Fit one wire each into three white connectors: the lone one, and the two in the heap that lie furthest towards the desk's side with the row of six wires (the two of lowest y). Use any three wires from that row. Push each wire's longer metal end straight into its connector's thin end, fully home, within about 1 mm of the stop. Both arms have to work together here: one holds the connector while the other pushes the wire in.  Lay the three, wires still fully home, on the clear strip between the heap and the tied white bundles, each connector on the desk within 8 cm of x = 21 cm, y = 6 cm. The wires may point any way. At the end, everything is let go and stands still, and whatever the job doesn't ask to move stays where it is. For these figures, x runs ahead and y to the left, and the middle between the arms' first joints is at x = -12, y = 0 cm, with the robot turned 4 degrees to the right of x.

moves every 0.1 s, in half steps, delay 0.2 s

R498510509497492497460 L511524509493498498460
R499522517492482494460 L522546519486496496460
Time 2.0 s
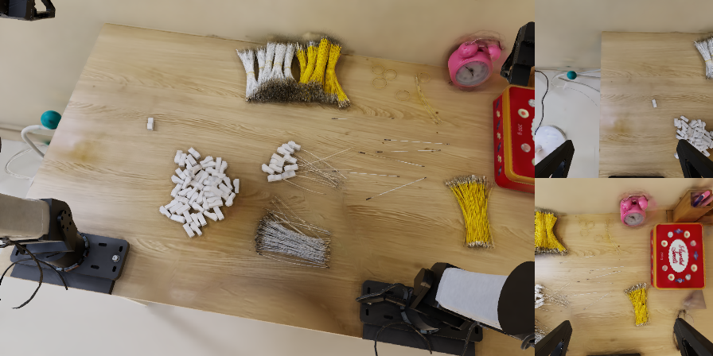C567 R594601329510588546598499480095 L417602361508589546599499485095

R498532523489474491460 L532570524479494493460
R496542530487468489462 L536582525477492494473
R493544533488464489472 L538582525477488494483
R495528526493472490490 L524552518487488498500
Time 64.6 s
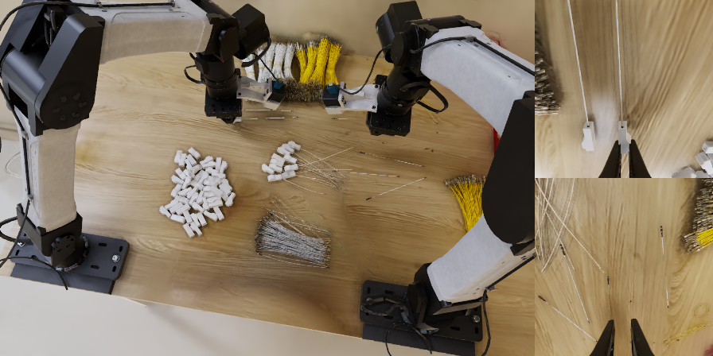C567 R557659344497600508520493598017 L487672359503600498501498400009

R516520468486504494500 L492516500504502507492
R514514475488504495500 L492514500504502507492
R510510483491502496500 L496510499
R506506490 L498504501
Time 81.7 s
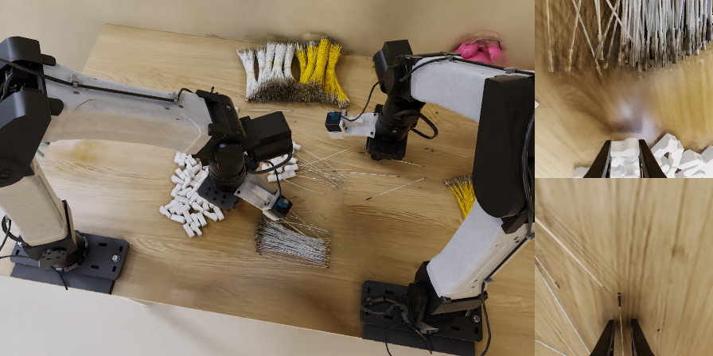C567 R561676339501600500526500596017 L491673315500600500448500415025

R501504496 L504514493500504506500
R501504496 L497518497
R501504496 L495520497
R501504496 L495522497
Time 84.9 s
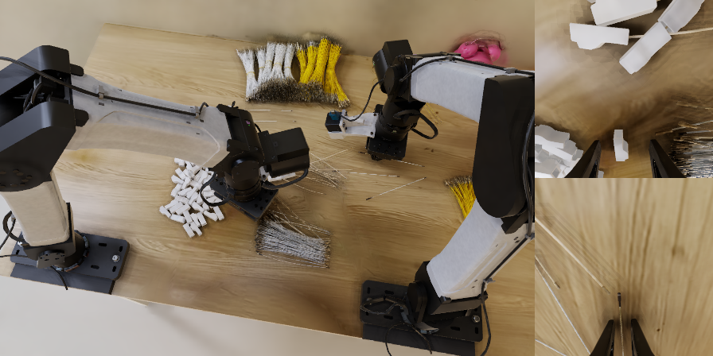C567 R561676339501600500526500596017 L496676312500600501582501443045

R501504496 L490500494
R501504496 L493500496
R501504496 L493500498
R501504496 L493500498
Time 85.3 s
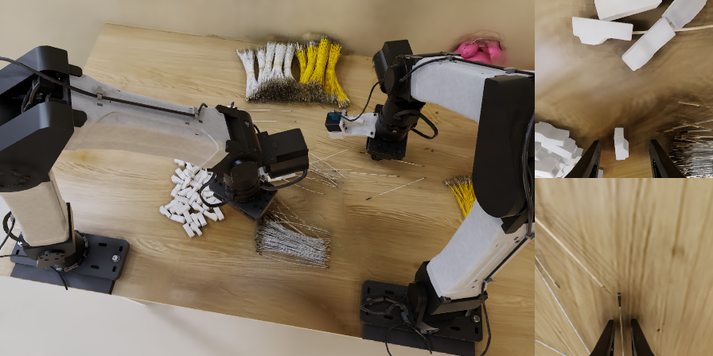C567 R561676339501600500526500596017 L496676311500600501583501444045

R501504496 L493500498
R501504496 L496500499
R501504496 L496500499
R501504496 L496500499
R501504496 L496500499
R501504496
R501504496
R501504496
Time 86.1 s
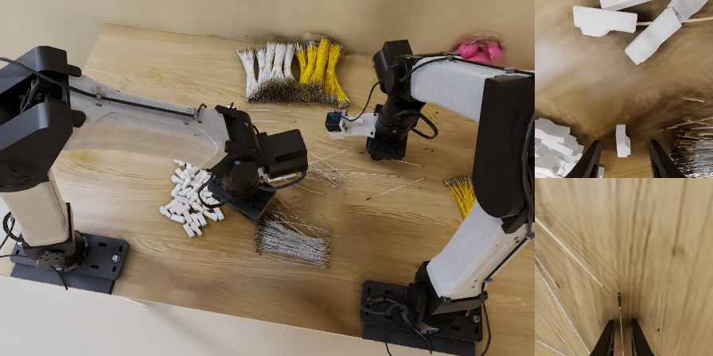C567 R561676339501600500526500596017 L495676311499600500583501445045

R499504496 L503500503
R501504496 L503500503
R501504496498500501483 L505498503501500498460
R501504496498500501483 L505500503499500498460
R501504502 L505500503501500498475
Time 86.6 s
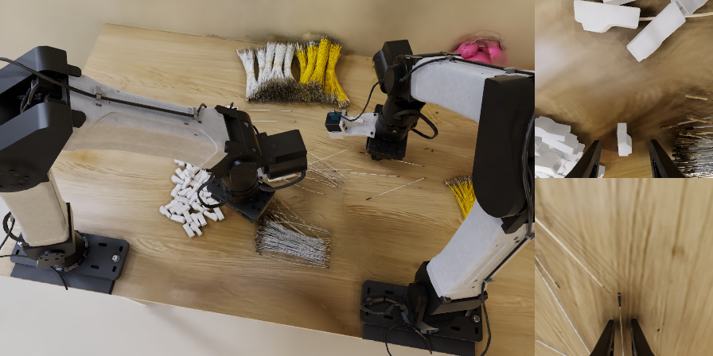C567 R561676338500600499526501596011 L494675310498600500583501445035

R501504504 L507500502501500498492
R501504504 L507498502501500498492
R501504504 L507500504501500498492
R502476506 L509474504
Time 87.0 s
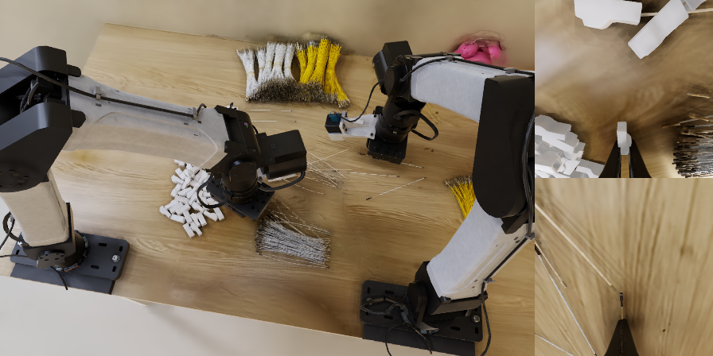C567 R561676337500600498526502596000 L494676310498600499583502445009

R500448508 L509448504
R485412521508490498500 L503412512493502498492
R469380536516482498500 L497382518488504495492
R450384545524470497500 L480386526476508490492
R435402543528462496500 L461404532466510491492
R451434526522468496500 L460440520469510494492
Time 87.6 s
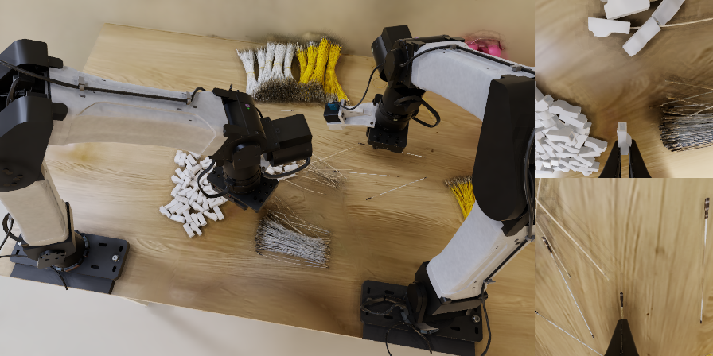C567 R559667341501600501523499597000 L495666312499600496583499444009

R448446529524466497500 L466452514468514490492
R443442541529464498500 L472452512465516481492
R449442541529468500500 L486454508472514481492
R438436551534466503500 L485450519473512472492
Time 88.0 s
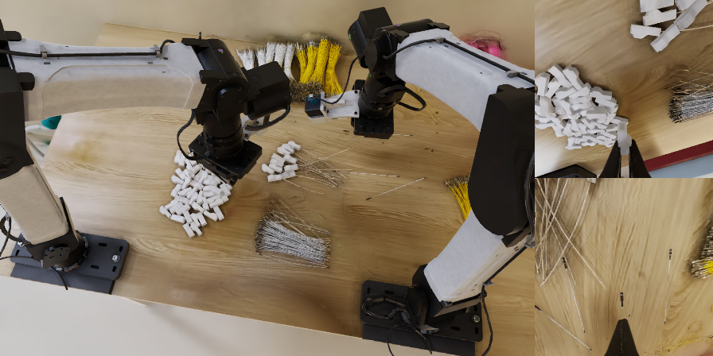C567 R551662344502600508507492599000 L489658317500598481583489445009

R432434553537462506500 L486446516472512466492
R442436546533468505500 L493450510477512471492
R432432546538466508500 L490448517480508466492
R424430547540462509500 L493444519480510460492
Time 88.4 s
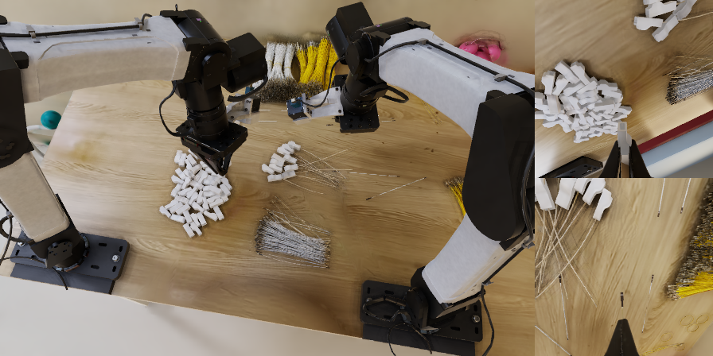C567 R542659348500599517491483598000 L485655321508594466580473446009

R435432541536468509500 L497452511484508465492
R427430542537466512500 L493450519487504460492
R420426541539464514500 L495448520487504456492
R429428537535468515500 L498452515490504459492
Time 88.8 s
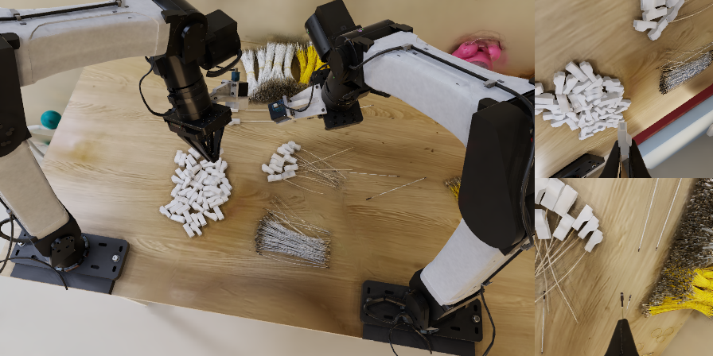C567 R533657351495596526477474594000 L482652325520588457576458450009

R416424534538464516500 L493452519492502459492
R409422532539462520500 L493450519491502455492
R420426527535468519500 L495454512493502460492
R412424521535466521500 L490452517496498457492
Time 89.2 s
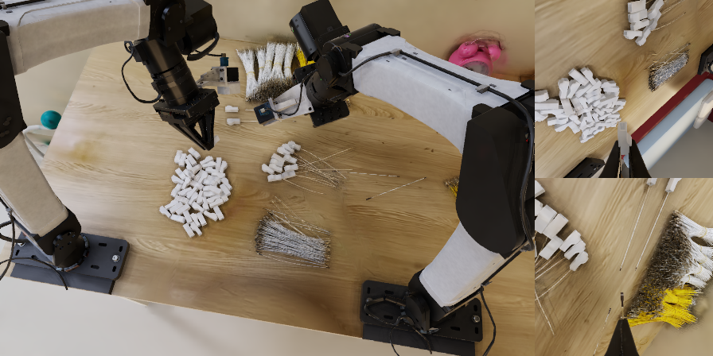C567 R524655354487593534464464586000 L480649330534581452568444453009

R407424518536462523500 L493450519498498455492
R416428513533466522500 L494454514499498459492
R410428505531464522500 L498460507499500469492
R408428499529466523500 L505468495500504479492
